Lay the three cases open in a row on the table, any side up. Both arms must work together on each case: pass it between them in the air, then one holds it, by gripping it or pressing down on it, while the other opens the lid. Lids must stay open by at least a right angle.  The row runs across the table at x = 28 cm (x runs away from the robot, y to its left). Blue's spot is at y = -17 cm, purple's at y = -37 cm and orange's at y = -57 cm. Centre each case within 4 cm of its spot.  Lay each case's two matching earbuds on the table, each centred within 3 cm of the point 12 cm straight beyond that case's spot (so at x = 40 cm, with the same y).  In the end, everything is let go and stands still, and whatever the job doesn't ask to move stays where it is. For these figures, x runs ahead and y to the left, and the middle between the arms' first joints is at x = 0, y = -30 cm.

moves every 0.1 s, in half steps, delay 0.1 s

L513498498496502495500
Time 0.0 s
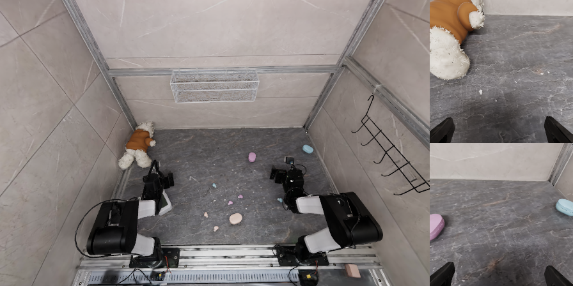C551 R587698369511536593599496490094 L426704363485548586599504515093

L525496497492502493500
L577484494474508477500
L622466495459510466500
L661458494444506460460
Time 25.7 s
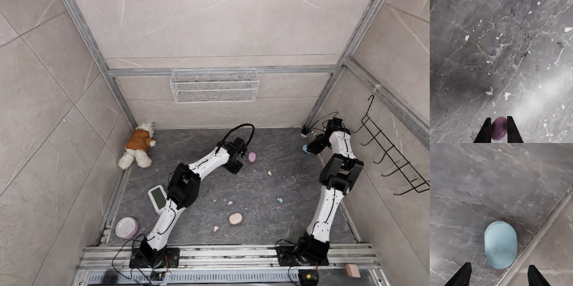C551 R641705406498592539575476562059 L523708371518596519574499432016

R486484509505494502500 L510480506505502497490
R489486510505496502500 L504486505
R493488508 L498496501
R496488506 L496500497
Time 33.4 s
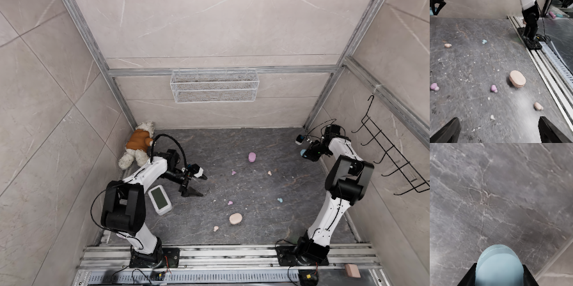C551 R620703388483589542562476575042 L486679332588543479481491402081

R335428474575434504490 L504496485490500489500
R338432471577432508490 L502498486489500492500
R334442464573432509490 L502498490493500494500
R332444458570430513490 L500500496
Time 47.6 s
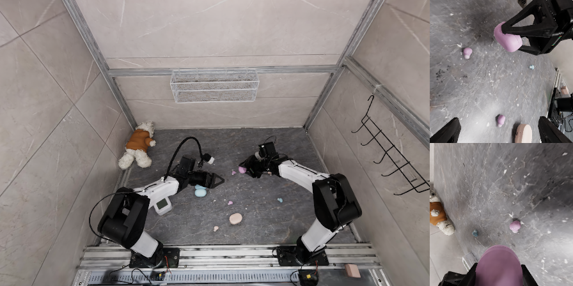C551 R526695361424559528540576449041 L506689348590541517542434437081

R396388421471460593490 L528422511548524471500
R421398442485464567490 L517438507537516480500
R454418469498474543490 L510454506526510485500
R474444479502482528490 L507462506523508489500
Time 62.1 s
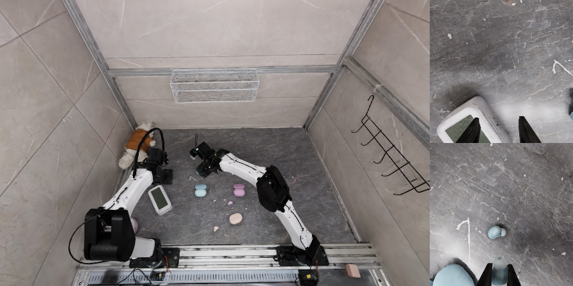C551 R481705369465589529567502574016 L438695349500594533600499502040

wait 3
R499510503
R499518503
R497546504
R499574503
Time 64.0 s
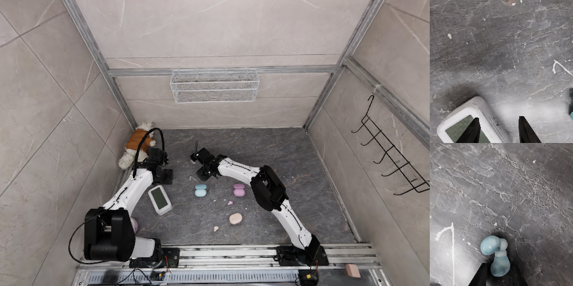C551 R480717370465589529567502574026 L438695349500594533600499502040

R501416502
R499374503
R505380482504488498500
R516410455503476492500
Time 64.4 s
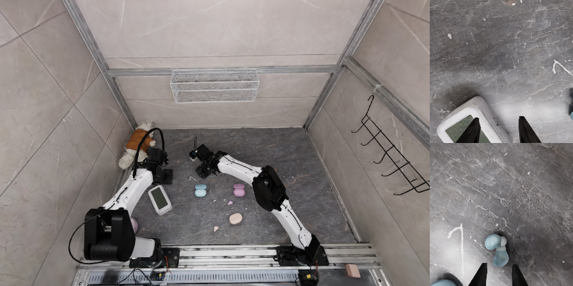C551 R479707371464589530567502575026 L438695349500594533600499502040

R540444394500444478500
R547454347501414469500
R547458311502388466511
R544458300501374469511
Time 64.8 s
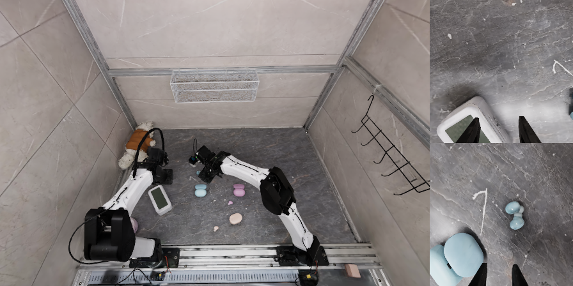C551 R487704348472595515533494594033 L438695349500594533600499502040

R549470300500368471507
R556486301498366472500
R559502308495370476500
R561510312491372477500
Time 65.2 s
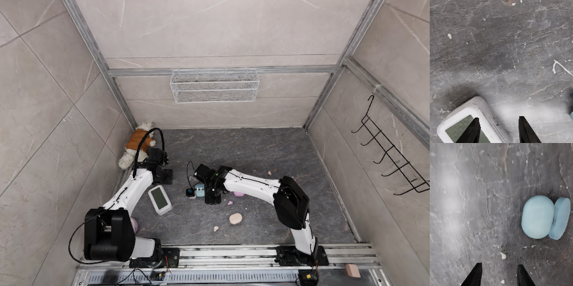C551 R492705322481598501477494597037 L438695349500594533600499502040

R548504355490398485500
R539496395491424491500
R525486446494456496500
R522480472495476498500
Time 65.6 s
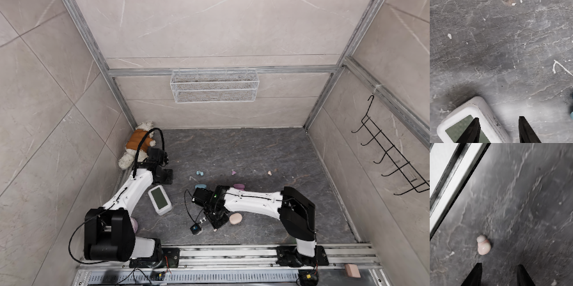C551 R497709303490599492437500578037 L438695349500594533600499502040

R516476483496486500500
R515476486496492500500
R516476488495494498500
R518476487495494498500
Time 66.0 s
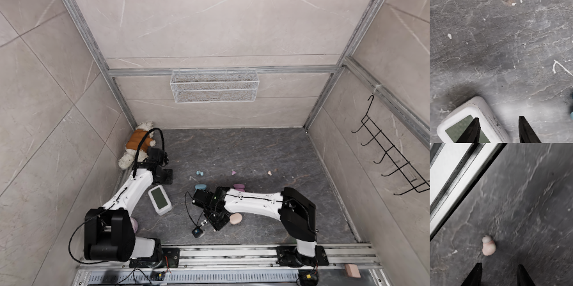C551 R497709303490599492435500576037 L438695349500594533600499502040

R515480489495496498500
R511486490
R506496495
R503502496
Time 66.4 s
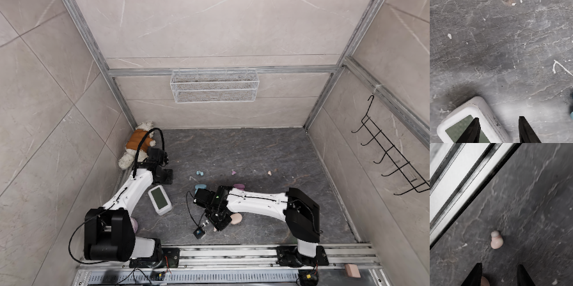C551 R499706301491599490433502574037 L438695349500594533600499502040

hold
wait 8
R494510496501498502500
R489520490501496502500
R488550488
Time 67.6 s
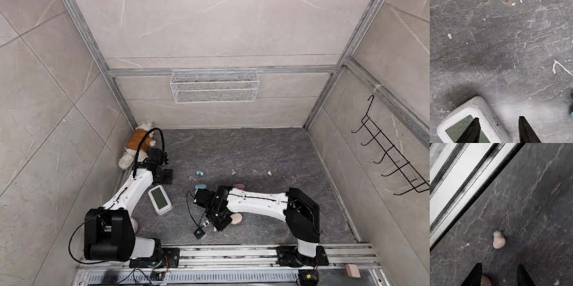C551 R498706301490599490433501574037 L438695349500594533600499502040

R491578486499496498500
R496582487
R495570494
R494542496
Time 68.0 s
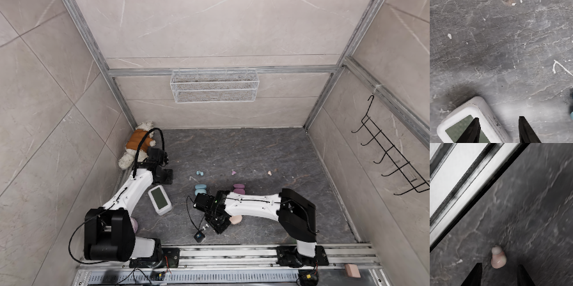C551 R498715300491599489432502573037 L438695349500594533600499502040

R494524496
R497520495
R504520494
R506520493
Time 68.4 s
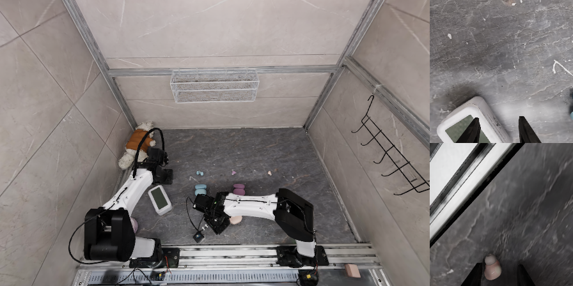C551 R496716300489599490432500573037 L438695349500594533600499502040

R506518493
R504512494498498496471
R503506496499500498471
R502500499500500500485
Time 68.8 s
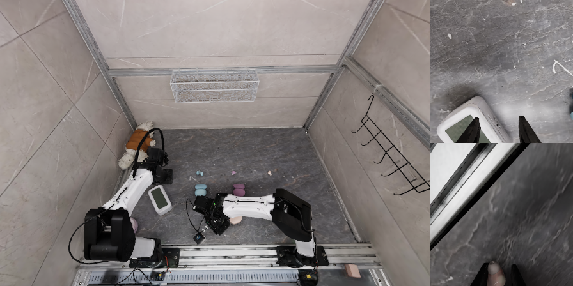C551 R497718299491599489432502573014 L438695349500594533600499502039

R502500499500500500495
R502500499500500500495
R502500499500500500495
R502480499
R502458499
R502414499
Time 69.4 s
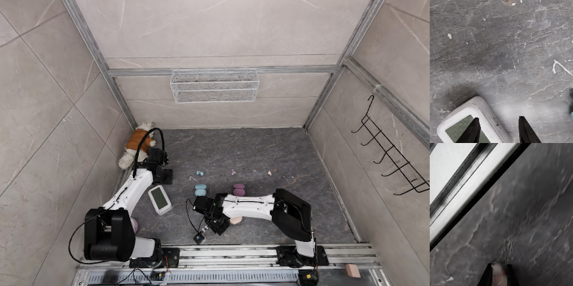C551 R497718299492599489432502573014 L438695349500594533600499502039

R500372500
R509374518503512505490
R530400530503524505490
R581438563502554499490
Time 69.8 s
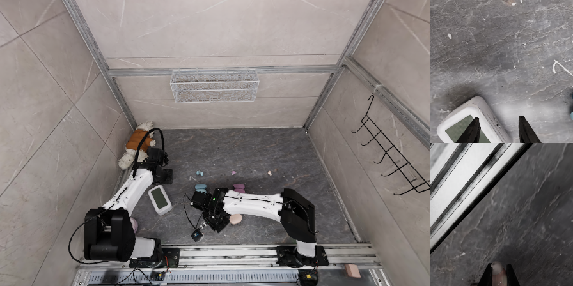C551 R498703301490599490436501577014 L438695349500594533600499502039

R614462596500580496490
R639472620500602496490 L512502497498504501500
R639468629504610498490 L522502494498508501500
R633470631506612499490 L571506482494524501500
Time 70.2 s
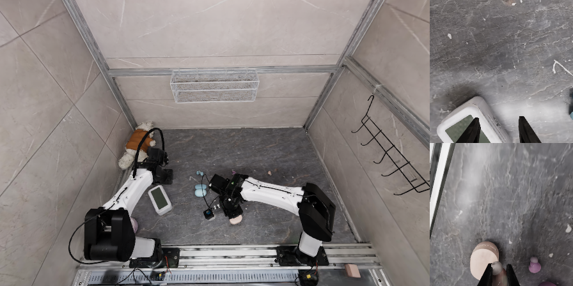C551 R517702316489599491474506596014 L438695349500595533600499501039

R632476632508612498490 L617510471491540500500
R633484631508612498490 L657516458487554502500
R633488631510612498490 L668520453486556502500
R634490633510612498490 L673522453485556505500
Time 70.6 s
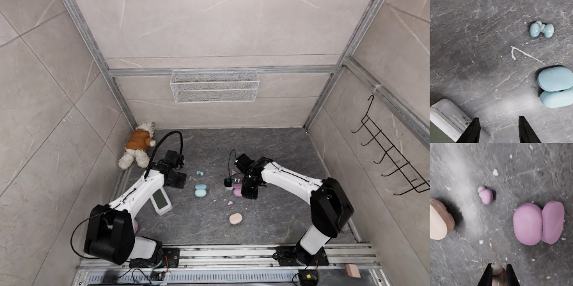C551 R540702337488599498534506594014 L461697343508596526596500472039

R635494635510612498490 L674520457486556507500
R634500642510614498490 L674520457487556506500
R634506647512614497490 L672524456488556508500
R628508643512610497490 L666528454489556510500
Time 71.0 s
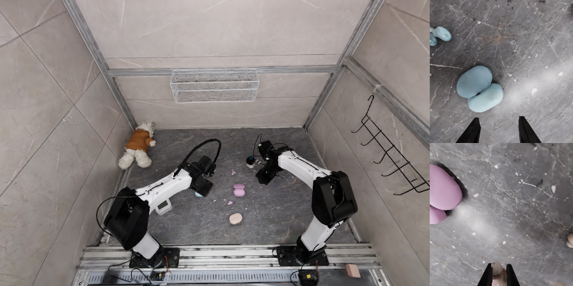C551 R562704356490599505581506558014 L491701336512598516581500441039

R624508636512604497490 L663530456489556510500
R593502606511580495490 L624526463491546509500
R567496575511558495490 L586520470491536509500
R536488543508532494490 L534510479493520508500
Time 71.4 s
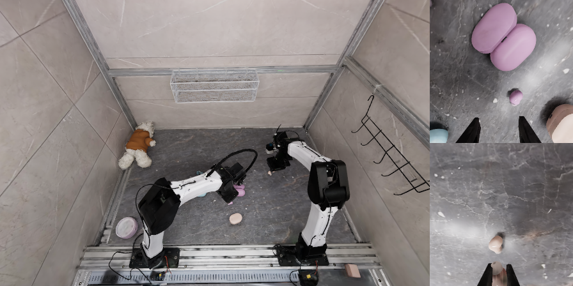C551 R579708371494599509599504517014 L516705331512599510562500421039

R516482530509516496490 L508504489494510507500
R514482524509510496490 L496504491495506504500
R513484523506506495490 L495504494497504504500
R514484520506504495490 L497504495
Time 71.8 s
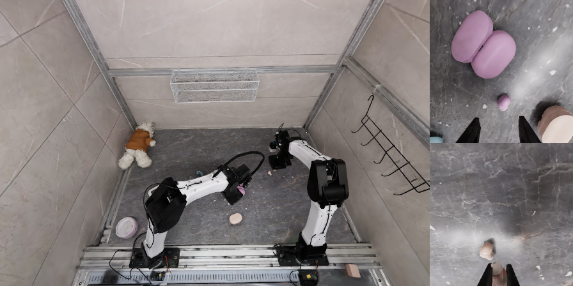C551 R579708372494599510599505511014 L517705330511599508559500419039

R515484522506504495490 L497504495
R511486515506504495490 L496504497
R509492509503502496504 L497504499
R506496504 L499504498
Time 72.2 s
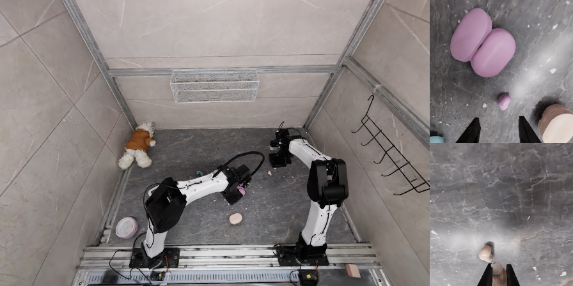C551 R580706374496599513599503510014 L516705330510599508559500419039

R504498503502500499490
hold
hold
R499502498500500500504
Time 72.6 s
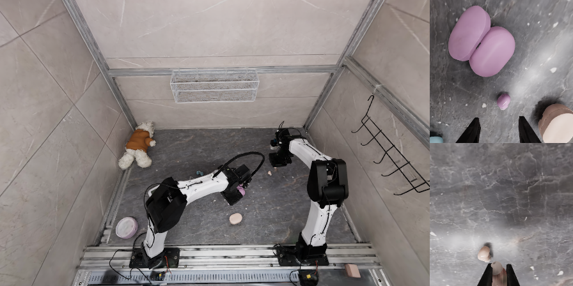C551 R580706375496599513599502510014 L516706330510599507558500419039

R499510498 L501510497500514500500
R499518498500500500490 L502518495500526500500
R501546497 L503548492500532500500
R500572496 L502576490500532500500
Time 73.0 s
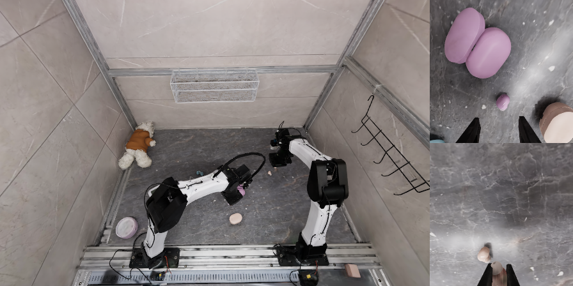C551 R580708375496599514599502510014 L517708329511599506550500413039

R500574496497500499504 L498578490498522501500
R499560498 L500560496500514500500
R500530504503500501490 L508528503502508495500
R498512505 L509510505504504494500
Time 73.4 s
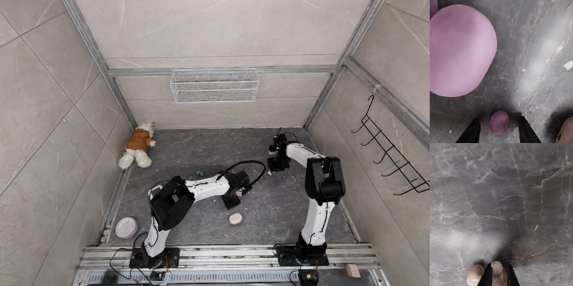C551 R580716374497599512599502510014 L516717328510599504543500410039

R499508503503500501504 L504508500
R499508498 L498508496
R499508494498500501514 L496508495
R498510492498500501512 L494508496
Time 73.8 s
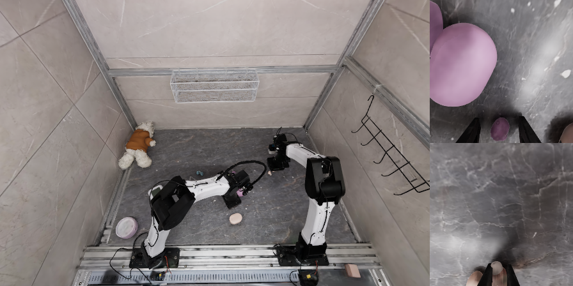C551 R580717375497599514599502510021 L517717329511599505543500410039

R499508494498500501508 L496506495498500501469
R500506496 L499502498500500500469
R500482500 L499500498500500500485
R500460500 L499500498500500500494
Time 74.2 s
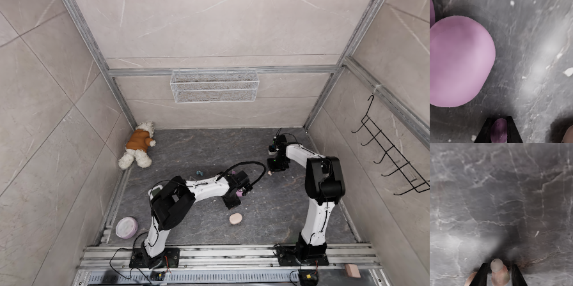C551 R580717374497599513599502510025 L517718329511599505542500409015

R498418501 L497480499500500500494
R498376505 L497460499500500500494
R499384507 L500416500
R499410498 L503372501
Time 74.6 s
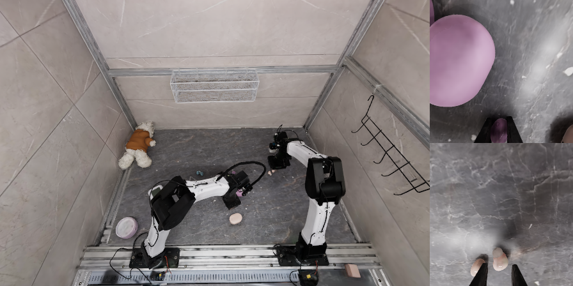C551 R580706376496599513599502510025 L516715328509600503542499409015

R500446487 L514372529506494490490
R498468487 L518394547511488486490
R498470496 L527436594515474480490
R498468501 L536462640520460473490
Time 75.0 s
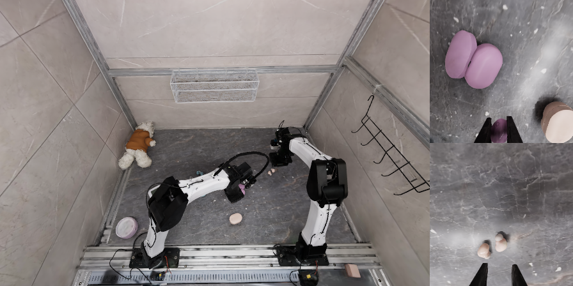C551 R580705374497599511599502510025 L520702336516598509547500412015

R499468503 L553488681526448466490
R498468505 L565512697528444462490
R499472507507500501500 L563520665526454466490
R498482505 L557510633526462470490
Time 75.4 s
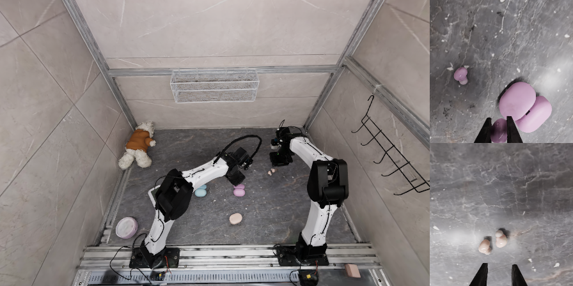C551 R580702374496599513599502510025 L526707359525594521565500424015

R498496501 L540488585520476477490
L531470556518484482490
R500504500 L523464538514490487490
R500504500 L518468529513492490490
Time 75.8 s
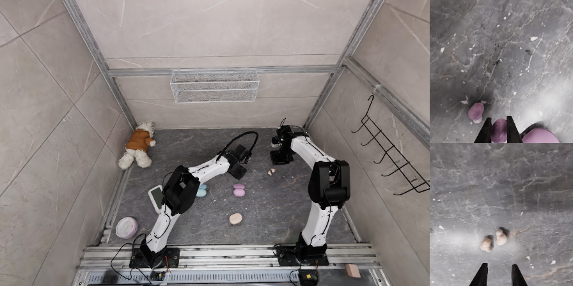C551 R580701375496599514599502510025 L529709366529592527571498430015

R500504500 L515470526512494492490
R500504500 L515470526510494493490
R500504500 L512474521509494496490
R500504500 L510482515507496497490
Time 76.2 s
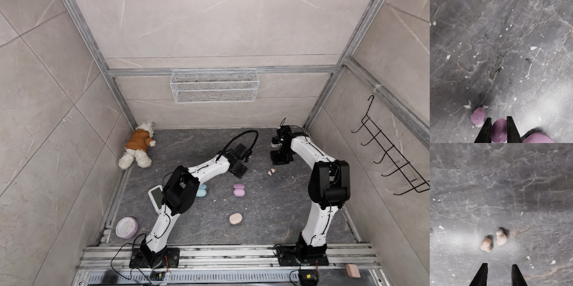C551 R580701375496599514600502510025 L531705369532589532573499431015

L501498506
L496506500
L497506499
R500504500 L498506496
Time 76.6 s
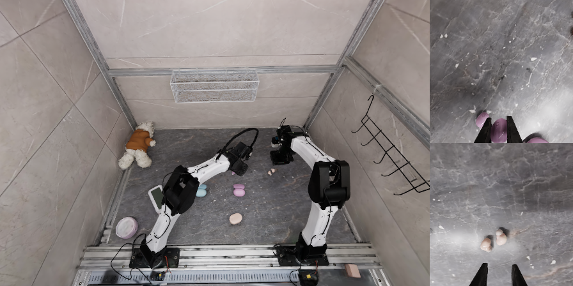C551 R580701375496599514600502510025 L531705370531589533573500432015

L498506496
L498506496
L498506496
L498506496
L496506497
L496506497
L496514497
L499520498
L499544498
L502566499
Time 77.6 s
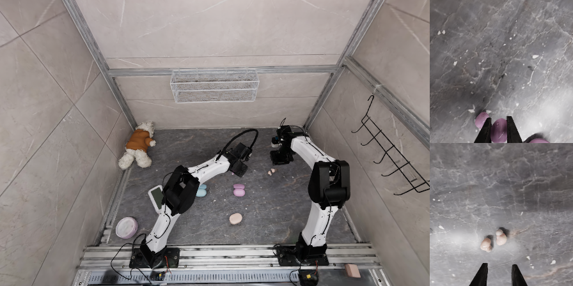C551 R580701375496599514600502510025 L531709369531589533573500432015

L502566499
L504554503
L506522508
L509500509
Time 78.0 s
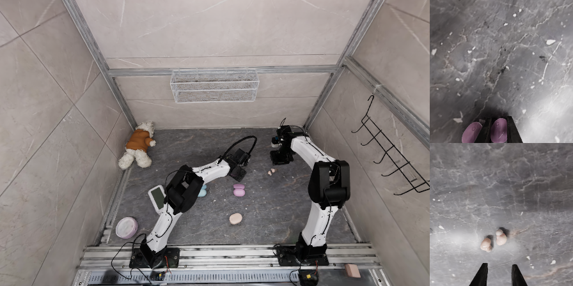C551 R580701375496599514600502510025 L531717369530590532573500432015

L504500505
hold
L500504500498500501514
L500504500498502501511
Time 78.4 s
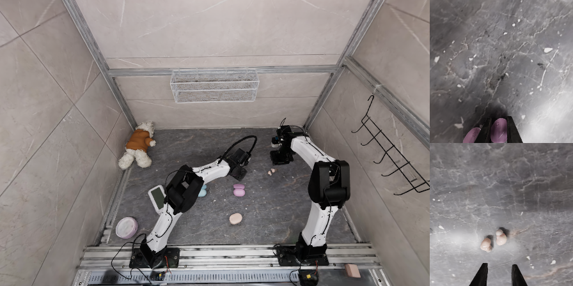C551 R580701375496599514600502510025 L531716370531589533573500432016

L500506500498502501509
hold
L502478499
L502456499
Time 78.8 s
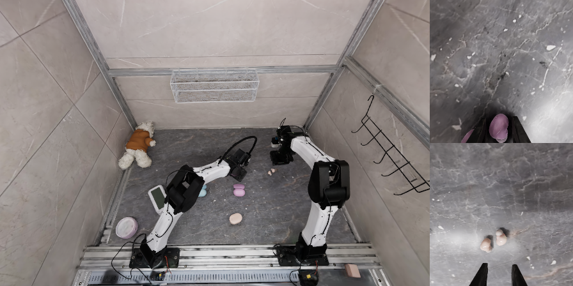C551 R580701375496599513600502510025 L531717369530590532573500432026

L502414499
L504374503
L499380480501506502500
L491402453498510505500
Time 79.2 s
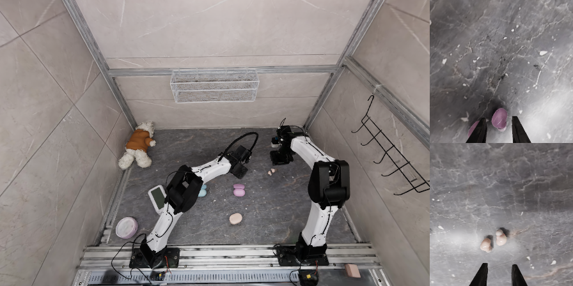C551 R580701375496599513600502510025 L532709370530590532573500432026

L474434390489522519500
L474450342482534526500
L469466300476544534536
L465474286475548536536
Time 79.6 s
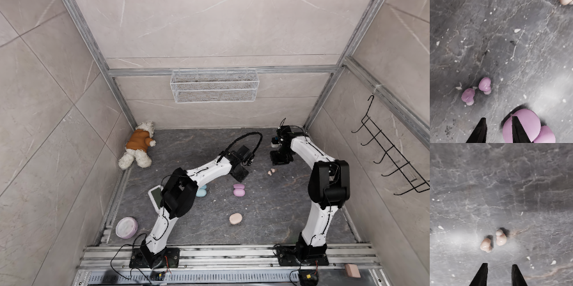C551 R580701375496599513600502510025 L529704352523595521564501423043

L457486288474548539518
L450496293475546541500
L452500326477538535500
L452502352480532532500
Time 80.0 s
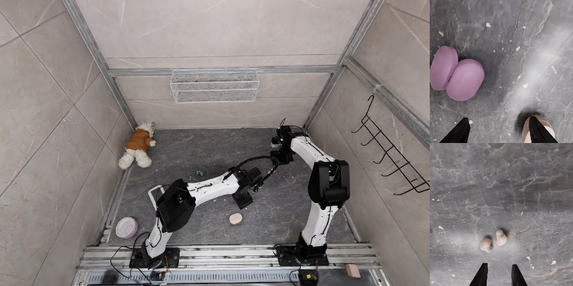C551 R580701375496599513600502510025 L526706317505600504540501408061

L460490411487520519500
L468482451492510511500
L474474482495504504500
L479470488
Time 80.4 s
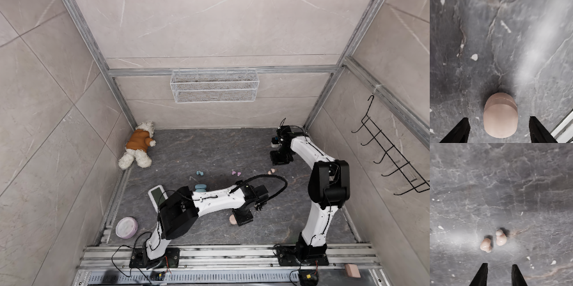C551 R580701375496599513600502510025 L524708310499600500534500406061

L480472490
L481472489
L484476490
L488486493
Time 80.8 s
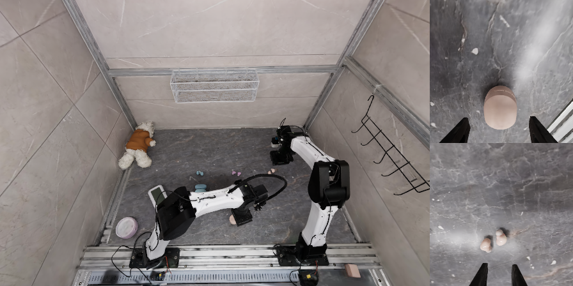C551 R580701375496599513600502510025 L523705309500600500534500406061

L491498495
L495506498
L498506501
L501504502
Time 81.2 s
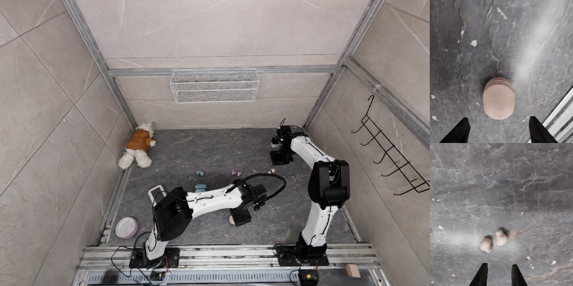C551 R580701375496599513600502510025 L521704308499600499533499406061

L503504501
L504504503
L504502503
L503502501
L503502501
L503502501
hold
L503502501
L501512502
L501520502
L498546501500498500500
L496568500
L498566501
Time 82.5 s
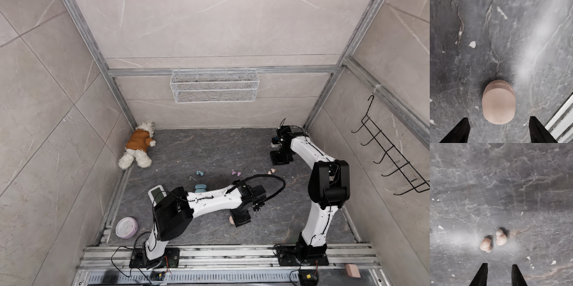C551 R580701374496599513600502510025 L520709308498600499533499406061

L504554503500496500500
L507534506
L504520505
L501514502
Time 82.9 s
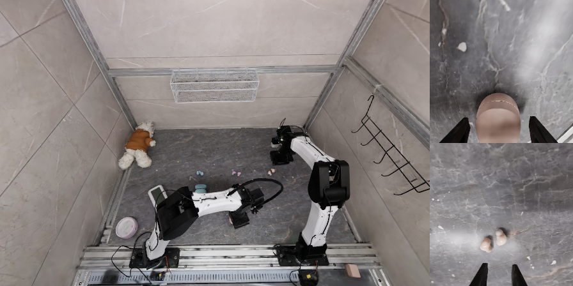C551 R580701374496599513600502510025 L521713308500600499534499406061

L497514499
L496514497
L496512497
L497510499499498503470
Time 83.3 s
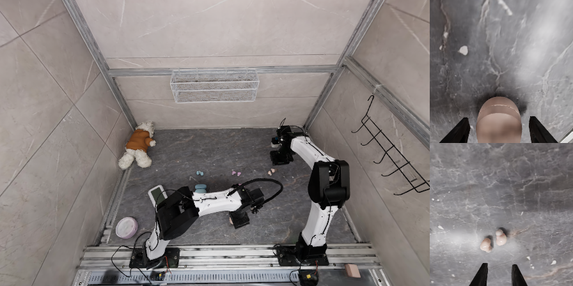C551 R580701374496599513600502510025 L521715308499600499535499406054

L497504499500500500470
L500500500500500500485
L500500500500500500492
L498500501500500500492
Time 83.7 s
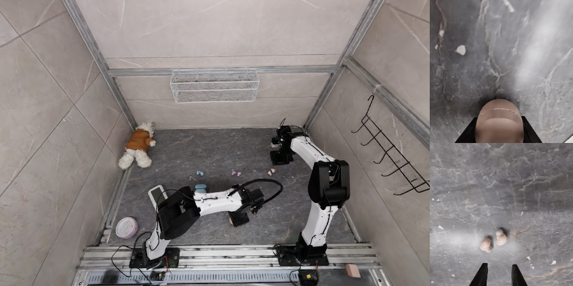C551 R580701374496599513600502510025 L521715308499600499535499406041

L500500500500500500492
L500480500
L500462500
R491496495500492504500 L500422500
R482494491500486509500 L501382502
R443478469505460529500 L505384511501506484490
R408460451511436550500 L500404513500510471490
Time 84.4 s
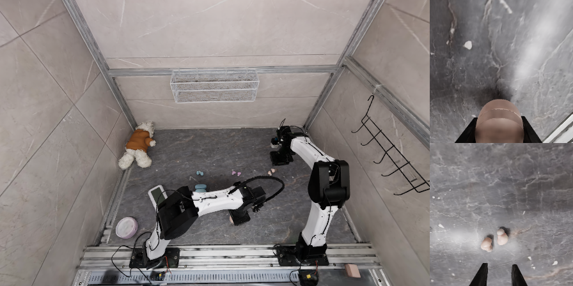C551 R579702373493599511599505514025 L522707309499600499535499406041

R372434432522412569540 L490424529503528445490
R348406433536398585540 L495436545507542421490
R331396430549390594537 L510436559525560399490
R324400424554388600517 L539424572543570382490
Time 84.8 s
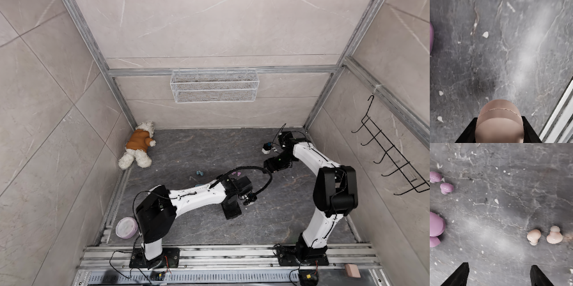C551 R562697362457590507578533553072 L513702314523597495525489404041

R324402418561392604509 L558412576571582375490
R325398417568396610500 L566402579591586375490
R343396426568412605500 L566390584616586381490
R363394435566426601500 L565376584635582383490
